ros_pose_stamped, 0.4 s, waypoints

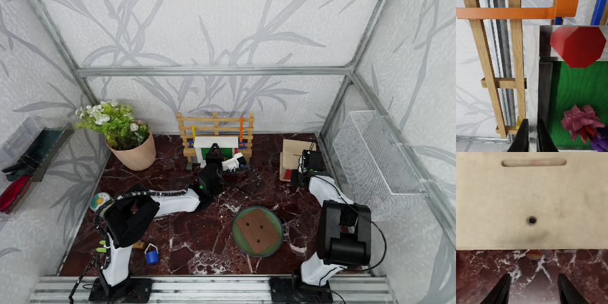R 398 -364 92, 54 -9 -84, -17 -99 0, 47. L 457 -11 231, 100 3 4, 4 -2 -100, 7. Camera -111 -71 898, 63 1 -78, 0 -100 -1
right_pose: {position: {x: 0.3976, y: -0.3644, z: 0.0921}, orientation: {x: 0.955, y: -0.081, z: 0.286, w: 0.023}}
right_gripper: {position: 0.0467}
left_pose: {position: {x: 0.4571, y: -0.0108, z: 0.2309}, orientation: {x: -0.501, y: 0.480, z: -0.506, w: 0.511}}
left_gripper: {position: 0.0074}

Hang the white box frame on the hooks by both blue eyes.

right_pose: {position: {x: 0.3971, y: -0.3642, z: 0.0922}, orientation: {x: 0.954, y: -0.081, z: 0.289, w: 0.027}}
right_gripper: {position: 0.0466}
left_pose: {position: {x: 0.4566, y: -0.0103, z: 0.2262}, orientation: {x: -0.501, y: 0.487, z: -0.501, w: 0.511}}
left_gripper: {position: 0.0261}
